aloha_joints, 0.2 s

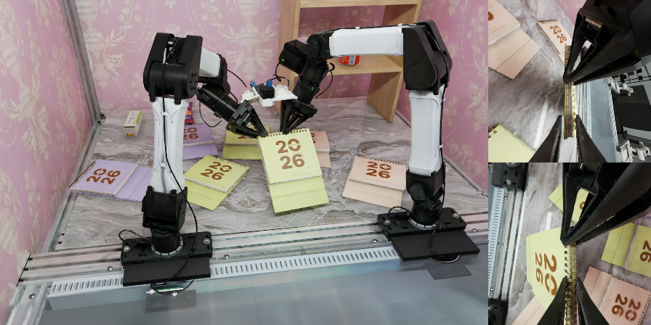R joints 40 103 90 -65 -24 -56, 252 -16 165, -11 43 -90, 99 14 -5, 15. L joints -22 110 82 -73 59 47, 247 52 157, -40 -75 -52, -71 -10 70, 20. Camera -635 224 657, 83 -12 -55, -14 -99 0
[-0.383, 1.916, 1.426, -1.267, 1.036, 0.814, 0.21, 0.694, 1.801, 1.571, -1.140, -0.417, -0.985, 0.16]

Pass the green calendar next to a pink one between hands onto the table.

[-0.384, 1.915, 1.425, -1.266, 1.035, 0.813, 0.00, 0.693, 1.803, 1.573, -1.139, -0.417, -0.986, 0.00]
